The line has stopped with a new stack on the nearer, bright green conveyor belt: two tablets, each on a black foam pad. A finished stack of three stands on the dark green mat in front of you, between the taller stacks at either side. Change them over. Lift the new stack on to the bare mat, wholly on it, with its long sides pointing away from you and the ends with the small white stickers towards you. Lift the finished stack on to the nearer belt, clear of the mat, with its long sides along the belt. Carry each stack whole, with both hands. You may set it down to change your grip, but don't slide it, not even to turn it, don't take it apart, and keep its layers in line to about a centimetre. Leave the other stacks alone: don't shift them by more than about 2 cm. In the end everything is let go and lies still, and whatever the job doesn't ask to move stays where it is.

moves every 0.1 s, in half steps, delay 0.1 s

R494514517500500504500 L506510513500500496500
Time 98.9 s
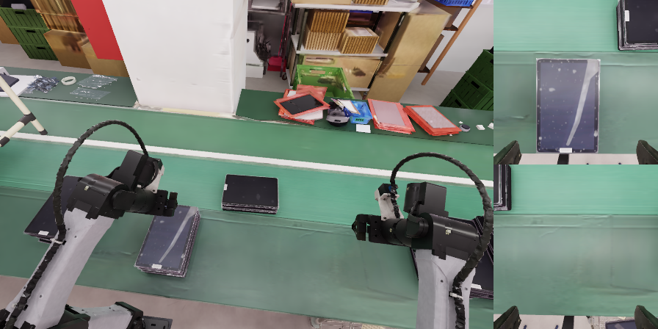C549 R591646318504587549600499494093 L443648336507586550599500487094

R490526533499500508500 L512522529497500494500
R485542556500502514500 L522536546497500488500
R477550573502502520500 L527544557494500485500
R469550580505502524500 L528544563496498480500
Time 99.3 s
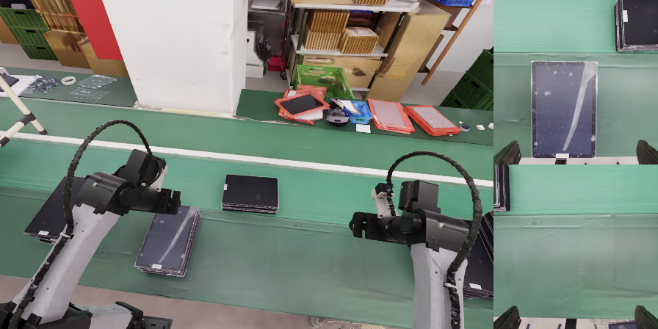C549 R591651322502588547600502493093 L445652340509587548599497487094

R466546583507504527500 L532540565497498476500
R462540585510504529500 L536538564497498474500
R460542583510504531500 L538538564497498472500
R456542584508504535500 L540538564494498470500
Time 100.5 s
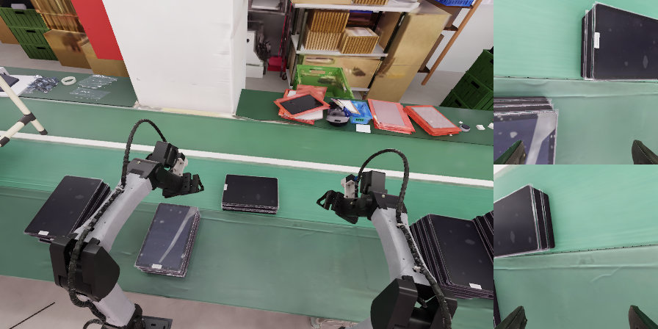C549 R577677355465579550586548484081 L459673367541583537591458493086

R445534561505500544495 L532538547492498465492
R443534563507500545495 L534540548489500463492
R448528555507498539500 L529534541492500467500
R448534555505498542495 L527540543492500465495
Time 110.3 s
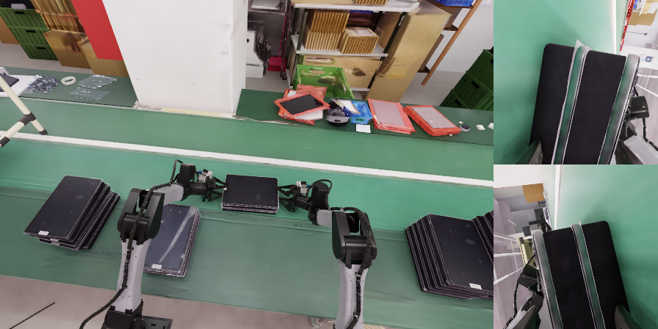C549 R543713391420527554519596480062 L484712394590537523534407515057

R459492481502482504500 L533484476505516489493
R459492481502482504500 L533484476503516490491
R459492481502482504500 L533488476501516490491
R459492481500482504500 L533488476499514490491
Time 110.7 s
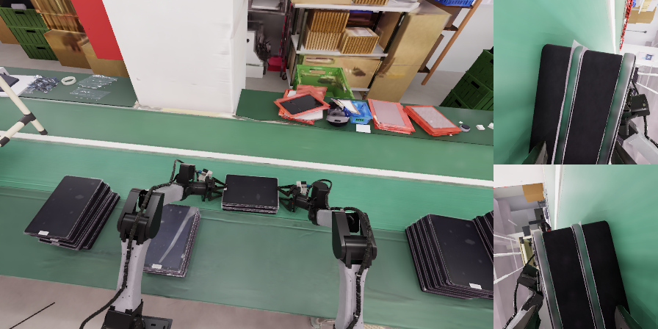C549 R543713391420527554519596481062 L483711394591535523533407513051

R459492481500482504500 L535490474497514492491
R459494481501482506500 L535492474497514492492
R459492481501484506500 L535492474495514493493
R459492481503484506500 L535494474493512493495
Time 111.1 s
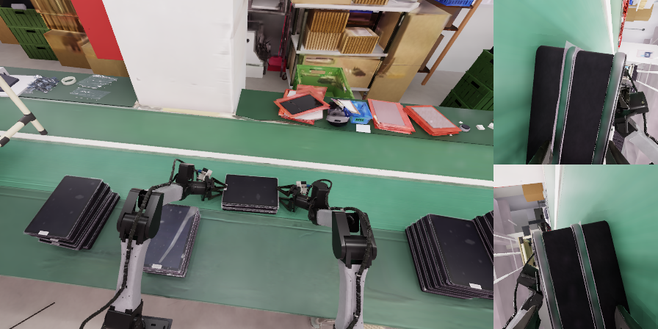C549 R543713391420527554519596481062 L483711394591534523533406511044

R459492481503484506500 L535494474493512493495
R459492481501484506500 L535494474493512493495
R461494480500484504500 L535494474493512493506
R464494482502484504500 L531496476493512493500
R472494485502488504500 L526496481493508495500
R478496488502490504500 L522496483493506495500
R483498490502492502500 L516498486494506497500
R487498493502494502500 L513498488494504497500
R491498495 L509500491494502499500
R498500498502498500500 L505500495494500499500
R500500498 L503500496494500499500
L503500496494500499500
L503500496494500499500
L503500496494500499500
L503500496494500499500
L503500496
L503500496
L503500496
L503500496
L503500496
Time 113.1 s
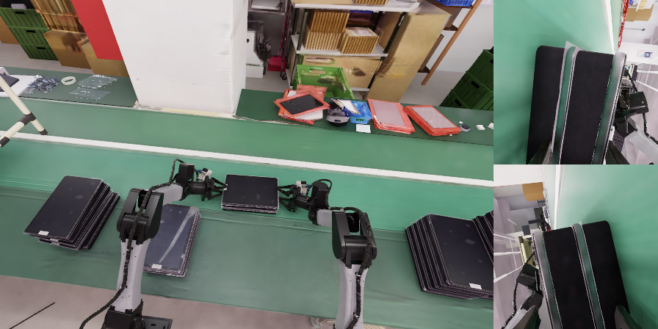C549 R543713391420526553519596481062 L483711394591534523533406511044

L503500496
L503500496
L503500496
L503500496
L503500496
L502500496
L482510504494494503500
L463520512493488507500
R498494500502498500500 L477502511500494502500
R496490500504498502500 L489486509504498500500
R496486502 L501476506510502497500
R496484502506498501500 L503468508511504495500
R494484503506498501500 L503468508511502495500
R496484502 L501468508512502497500
R496484502 L501470508512502497500
R496484502 L501470508512502497500
R496484502 L501470508512502497500
R494484503 L501470508512502497500
R496484502 L501470508512502497500
R496484502 L501468508511502495500
R496486502 L501468508512502497500
R496486502 L501470508512502497500
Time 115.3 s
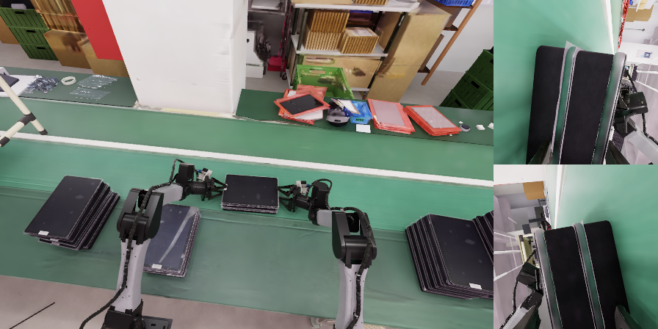C549 R543713391419526553519597483062 L483711394591534523532406511044

R496488500 L501470508512502497500
R496488500 L501472508512502497500
R494492499 L506478501510504497500
R492492499500498500500 L512482497508506497500
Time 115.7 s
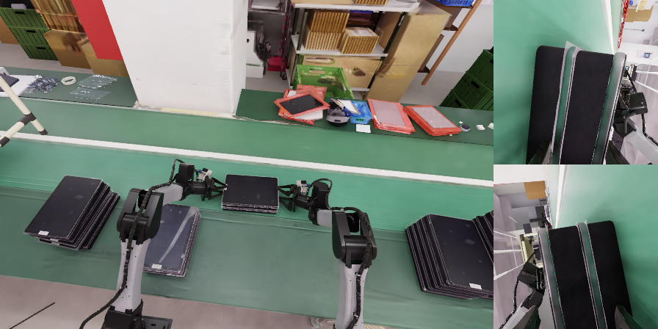C549 R543712391419525553519597484062 L483710395591534523532406511044

R490494497 L515486494505506495500
R490494497 L515488492503508496500
R490494497 L515488492503508496500
R490494497 L515488492505508495500
R490496497 L515488492505508495500
R490496497 L515488492505508495500
R492496497 L515488492503508496500
R492496497 L515488492503508496500
R492496497 L515488492505508495500
R492496497 L515488492505508495500
R494500497 L511492495504506498500
R498502498496500500500 L507496495502504500500
R500506498 L504500498500502500500
R500508498494502499500 L502500498
R500508498
R500508498
R500508498
R500508498
R500508498
R500508498
R500508498
R500508498
R500504498498500500500 L506496497
R498502500 L509492495502504498500
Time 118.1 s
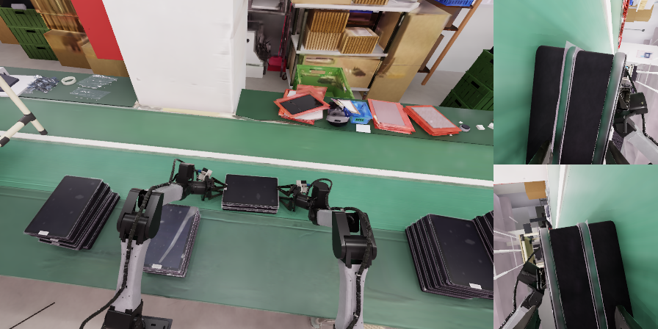C549 R543712391419525554519597484062 L483710395591534523532406511044

R498500500500500500500 L511490495504504498500
L509490495504504498500
L509490495504504498500
L509490495504504498500
L509490495504504498500
L509490495
L509490495
L509490495
L509490495
L509490495
L509490495
L509490495
L509490495
L506494497502502498500
L504500498500500500500
L502500498
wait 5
R489500495500496502500 L515492490504506498500
R481498490500492502500 L524488485507510495500
R476496487500490504500 L532482482509514493500
R470496485498488504500 L538480477511516493500
R468496484498488504500 L540478477513518490500
R464494482498486504500 L543476475511520491500
R459494479499484506500 L549476470511520489500
R453492477501482506500 L552474467511522489500
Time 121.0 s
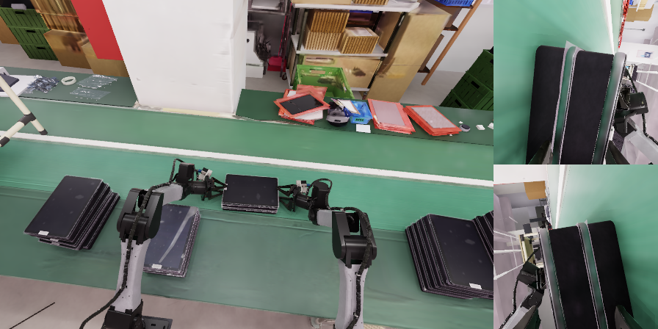C549 R543712391419525553519597484062 L483710395591534523533406511044

R449492476501482506500 L556472465511522489500
R445490474501480506500 L558472465511524489500
R445490474501480506500 L558472465510524487500
R447490474501480506500 L558472465510524487500
R447490474501480506500 L558472465511524489500
R445490474501480506500 L558472465511524489500
R445492474501480506500 L556472465511524489500
R447490474501480506500 L558472465510524487500
R447490474501480506500 L558472465510524487500
R445490474501480506500 L558472465510524487500
R447460480511480507500 L560452465518528484490
R450428488523478507500 L562430462526532481490
R450414488523478505500 L562422462524532481490
R450400488525478505500 L562412460522530481490
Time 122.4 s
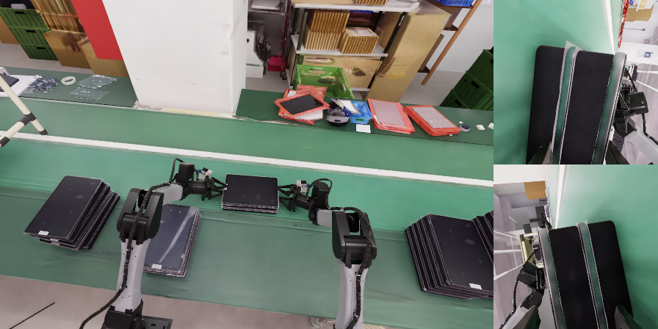C549 R543712391419525553519597484062 L483710395591534523533406511044

R450396488525478507500 L562406460522530481490
R450390488525478507500 L562402460522530481490
R450388488525478507500 L560400463522530481490
R450388488525478507500 L560400463522530481490
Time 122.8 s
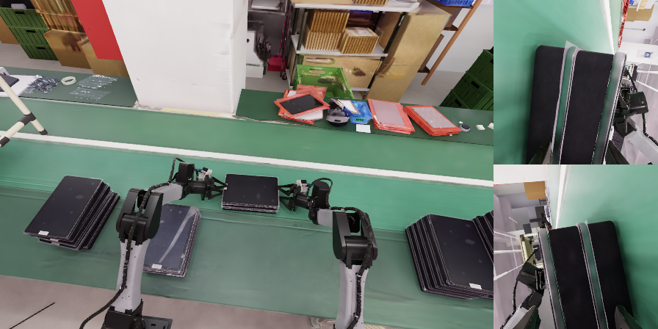C549 R543711391419525553519597483062 L483709394591534523533406511043

R450390488525478507500 L560404465522530481490
R450392488527478507500 L560406465524530481490
R450392490527478507500 L560408467524530481490
R450392490527478507500 L560408467524530481490
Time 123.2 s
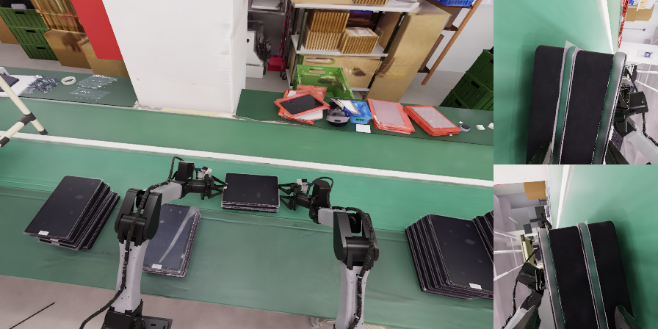C549 R543709391419526553519597483062 L483707394591535523533406512043

R450394490527478507500 L560410467524530481490
R450394490529478507500 L561410469524530481490
R450394490529478507500 L561412469526530481490
R450396490529478507500 L561412469526530481490
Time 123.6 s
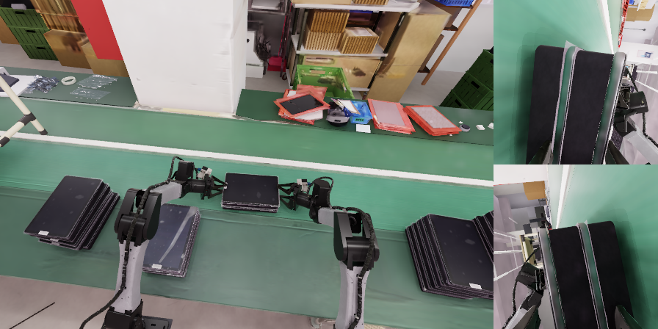C549 R543709391419526553519597482062 L483707394591535522533406512043

R450396490529478507500 L561412469526530481490
R451396492529478507500 L561412469526530481490
R451396492529478507500 L561412469526530481490
R450396490529478507500 L561412469526530481490
R450396484527478507500 L560412461524530481490
R447398476525478507500 L561412454522532481490
R448390472525478507500 L558408447522530481490
R448386466525478507500 L557408441520530481490
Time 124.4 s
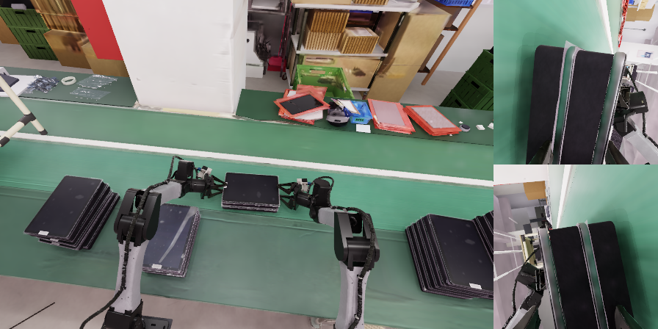C549 R543707390419526553519597483062 L483705393591535522533406512043

R447384460523478507500 L555406437518530482490
R449384458523480505500 L555406437518528482490
R450386454521480506500 L555408435516528484490
R450388452521478508500 L553410435516528484490
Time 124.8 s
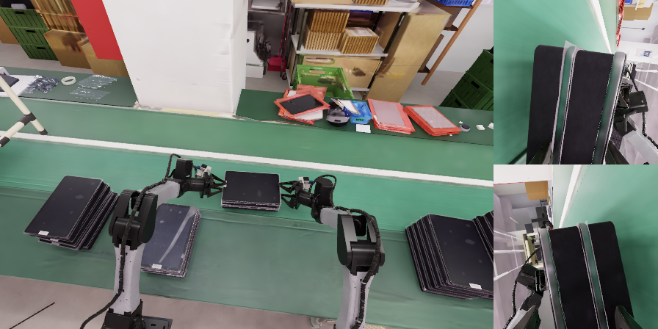C549 R543701387420526554520597483062 L483699390591534523533406511043

R454390451521478508500 L553412437516526484490
R456392449523476507500 L553416437516524486490
R459394445521476508500 L553418437516522486490
R463396442523476507500 L553420439517522488490
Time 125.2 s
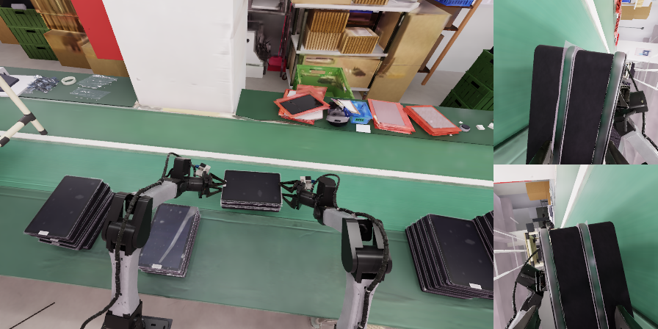C549 R543695384420525555520597484062 L483693386591534523532406510043

R471398441523474507500 L556420443521520487490
R478400438525474507500 L558420447525520489490
R482404438525474507500 L560422448527518489490
R484406437525472507500 L561424452531518486490
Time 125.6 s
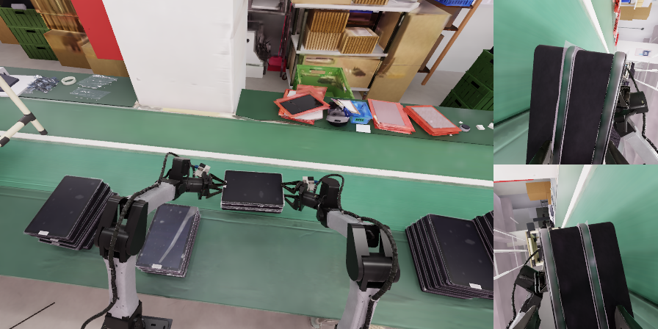C549 R545691379421526555521597485062 L485688382591535523533406510043

R479412444525472509500 L556432461529518486490
R475418447523468509500 L552436464529514486490
R475422447523466509500 L550440466529512486490
R473424445524466511500 L550440464529512486490
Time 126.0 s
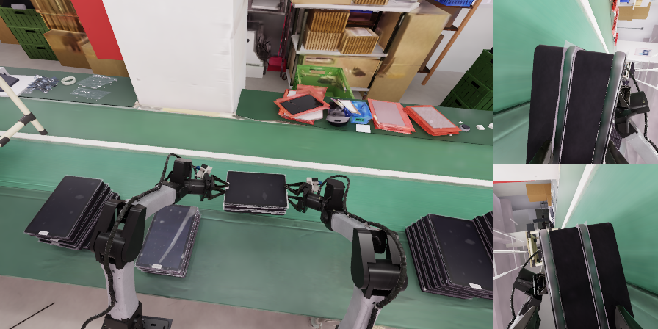C549 R547689377421526556521597485062 L487686378591534524533406509043

R473422445524464511500 L549438468531512486490
R473422447524464511500 L549438470531510486490
R470422449524464511500 L545436474533510486490
R468420453524464511500 L544438477533510486490
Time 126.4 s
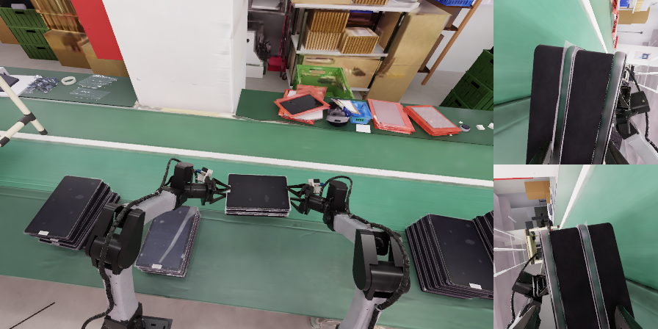C549 R548689375421527555522596485062 L488686375590534527533406510043

R468418455524464513500 L542438479533512486490
R466418456524464513500 L540438483533514486490
R465418458524466513500 L539436487533514486490
R465418458524466513500 L539436489533514486490
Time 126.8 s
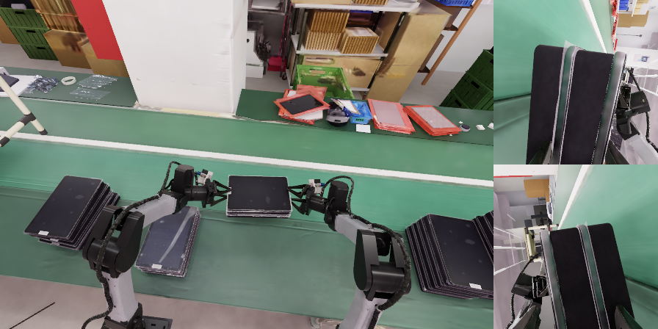C549 R549689374420527554523596486062 L489686373590534528533406511043

R463418458522466513500 L537438489533514488490
R463418458522466513500 L537436489533516488490
R463418458522466513500 L537436489533516488490
R463418458522466513500 L537436489533516488490
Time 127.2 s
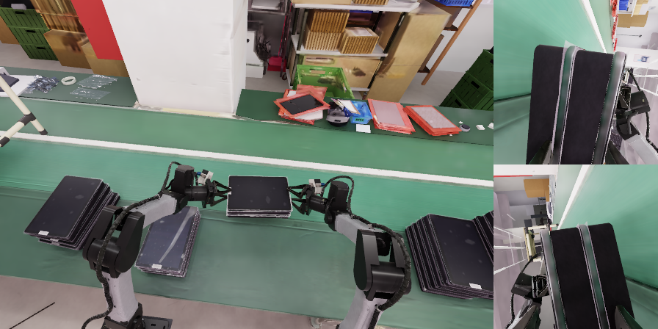C549 R549689374420527554523596486062 L489687373590534528532406511043

R463418460522466513500 L537436489533516488490
R463418458522464515500 L541438485533514486490
R462420456522462515500 L544438479531512486490
R464426456520458516500 L545436474533506486490
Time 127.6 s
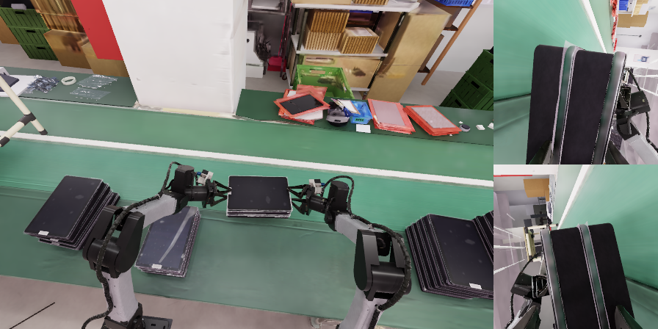C549 R549689374420527554523596487062 L489687373590534529532406511043

R468432455520456516500 L547434474535502486490
R470446455516452518500 L549432472538496483490
R472458455513450521500 L549430474540492481490
R470464453511448525500 L547428476540488481490
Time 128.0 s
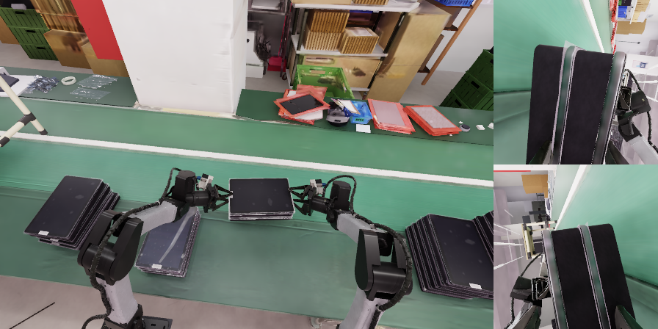C549 R551689373419527551525596488062 L491687369588534534532406512043

R472470451507450525500 L546424478542488479490
R472468449507450527500 L544418483544486479490
R471462447506452530500 L542410485545484476490
R470460449506452532500 L539402491547484474490
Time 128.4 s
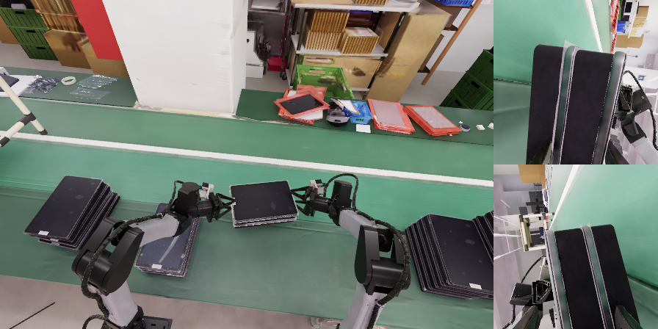C549 R553692373415528546526596489062 L494690363584535542531406516043

R471458447504452536500 L537396493549482472490
R469458447503454538500 L536392498549482472490
R471458447499456540500 L534388498551482470490
R471458445497460541500 L532384502550482468490
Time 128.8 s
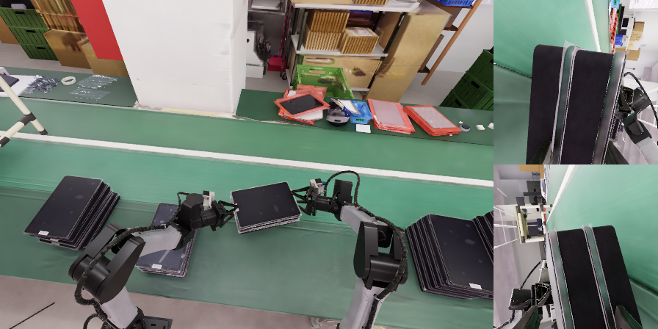C549 R554694373413528540528596493062 L497692357579534551530406518043

R471456447495462543500 L531380506550482468490
R471454447493464545500 L529380507550482468490
R472452449492466547500 L525380509548480466490
R470452449490468548500 L524380511548480466490
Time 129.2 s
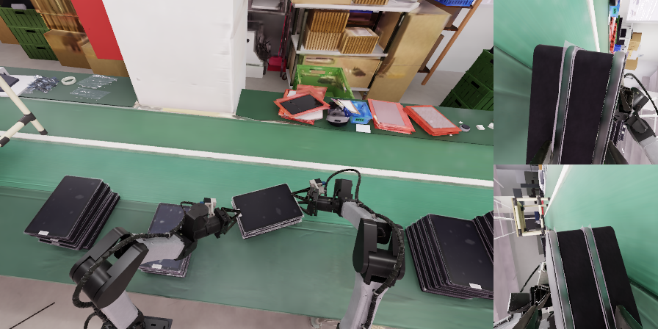C549 R555696373411528536529596496062 L499694353575534556528406519043

R472450449488470548500 L524380513546480466490
R472450453486472550500 L524382517546478464490
R472448453484474550500 L522384519546478464490
R474448453482478553500 L522396519544478464490
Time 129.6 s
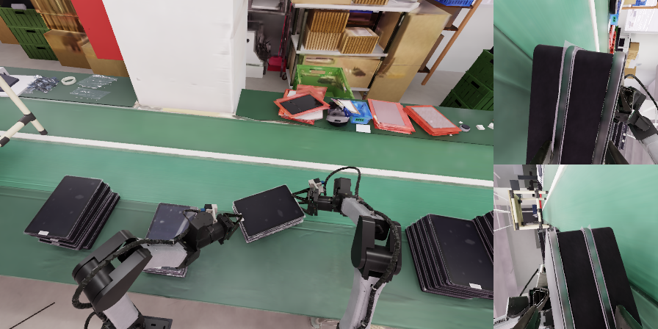C549 R556698373410529532530595498062 L501696350571534562527406520043

R474450453480480553500 L523408521542478467490
R476452455478482551500 L521408524540476465490
R475452457476484551500 L521406526540476465490
R473450457476484551500 L517404524540474465490
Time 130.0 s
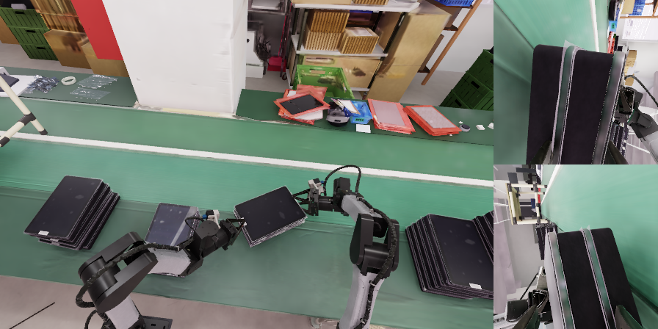C549 R557700373409529528531595501062 L504699346567533567526406521043

R475450457474488551500 L515402524540474463490
R475452457472490552500 L515402524538472463490
R477454456468492552500 L513402525536472461490
R477454458466492550500 L513404525536470461490
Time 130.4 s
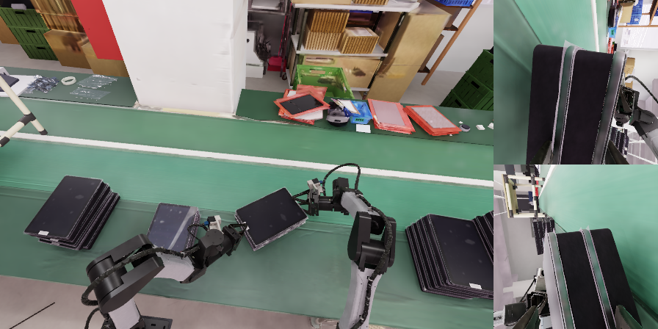C549 R557701373408530525532595504062 L506700343563532570525405521043

R477456458466494550500 L511406527535470459490
R478458454464496549500 L509408525533468460490
R480460452461500545500 L509408523531468458490
R480460452457500543500 L509408521531468458490
